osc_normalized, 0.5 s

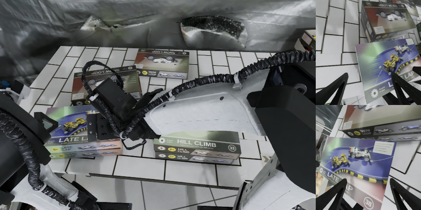R 218 162 84, 41 49 -77, 37 -86 -35, 94. L 207 352 104, 59 -28 -75, -12 -96 26, 94. Camera -90 7 558, 64 3 -77, 4 -100 -1

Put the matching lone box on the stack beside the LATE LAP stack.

[0.252, -0.160, 0.196, 0.009, -0.010, -0.039, -1.00, 0.291, -0.160, 0.176, -0.009, 0.018, -0.051, -1.00]
